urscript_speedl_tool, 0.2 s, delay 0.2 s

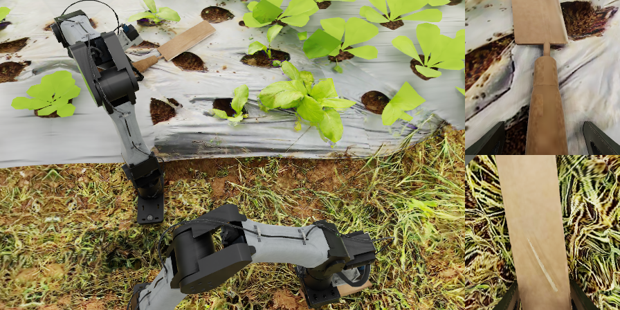R 187 896 252, 6 99 -11, 22 -12 -97, 50. L -290 747 853, 57 72 40, 56 2 -83, 82. Camera 934, 0 81 59, 100 0 0

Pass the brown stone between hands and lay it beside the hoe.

speedl(in_tool([-0.004, -0.031, -0.164, 0.21, 0.08, 0.17]), a=5) # right
rq_move(230) # right
speedl(in_tool([0.183, 0.082, -0.033, -0.05, 0.20, -0.26]), a=5) # left
rq_move(27) # left
